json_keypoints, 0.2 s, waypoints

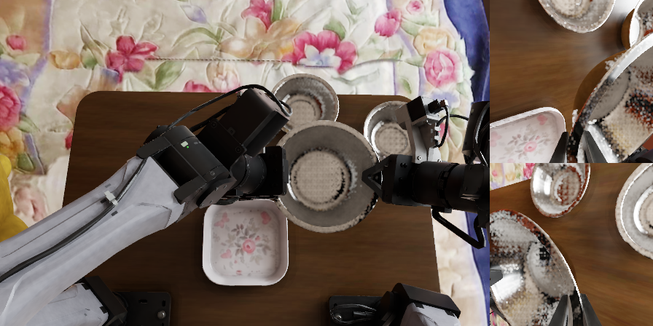R 213 -185 120, 30 47 -83, 6 -88 -48, 12. L 205 -36 116, 11 -48 -87, -3 -88 47, 15. Camera 55 4 719, 28 1 -96, 2 -100 -1
{"right": {"points": [176.6, -241.9, 219.7, 212.1, -171.3, 127.9, 214.0, -199.6, 112.6]}, "left": {"points": [191.8, 20.6, 221.0, 204.6, -51.8, 124.6, 205.8, -21.0, 108.0]}}

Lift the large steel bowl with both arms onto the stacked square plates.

{"right": {"points": [153.4, -212.5, 215.8, 184.5, -147.0, 119.7, 184.3, -164.4, 109.9]}, "left": {"points": [171.0, 51.1, 217.6, 184.2, -16.0, 118.5, 184.3, 1.4, 108.7]}}
